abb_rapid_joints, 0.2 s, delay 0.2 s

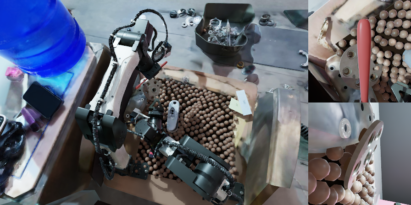R joints 64 116 43 41 50 -56, 303 120 48, 93 14 -34, 35 -9 93, 64. L joints -5 110 109 -77 8 34, 401 142 188, 18 -15 -97, -64 -77 0, 10. Camera 87 17 776, 30 15 -94, 19 -98 -10
T_ROB_R: MoveAbsJ [63.5,116.0,43.5,40.9,50.3,-56.4], vmax, fine, tool0;
T_ROB_R: g_MoveTo 64.4;
T_ROB_L: MoveAbsJ [-5.0,110.5,108.9,-77.3,7.9,34.1], vmax, fine, tool0;
T_ROB_L: g_MoveTo 10.0;

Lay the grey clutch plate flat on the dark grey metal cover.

T_ROB_R: MoveAbsJ [62.5,119.8,45.1,44.8,51.3,-55.4], vmax, fine, tool0;
T_ROB_L: MoveAbsJ [-4.9,110.8,109.0,-77.3,8.0,34.2], vmax, fine, tool0;
T_ROB_L: g_MoveTo 0.0;
